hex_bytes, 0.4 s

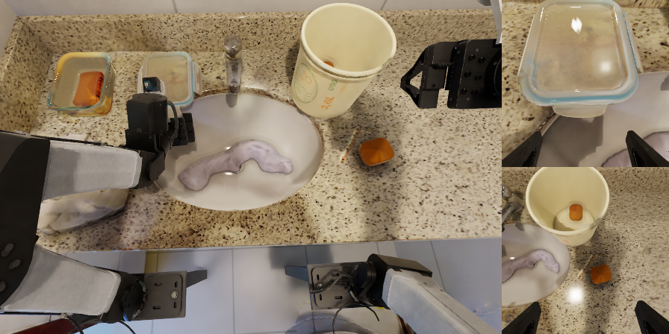R 259 264 224, -2 81 58, 100 -1 4, 90. L -190 545 329, -8 65 76, 100 1 10, 84. Camera 564, 2 94 35, 100 -2 0

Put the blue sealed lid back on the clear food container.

80080080080080080009F8048118958008008001D7
